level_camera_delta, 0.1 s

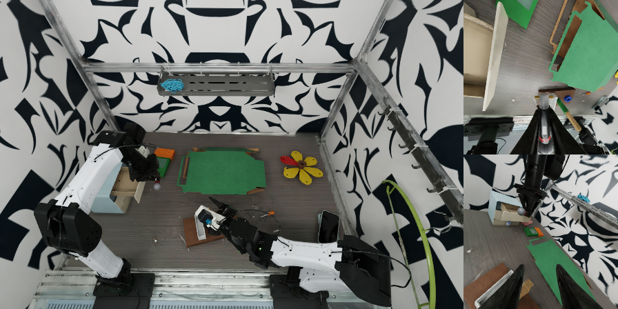R -76 682 321, -67 13 73, 59 -49 64, 47. L -277 699 441, 26 96 11, 89 -28 36, 17. Camera 914, 1 78 62, 100 -1 0

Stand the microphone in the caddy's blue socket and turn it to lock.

R499484502503501505499 L545501482486494484483
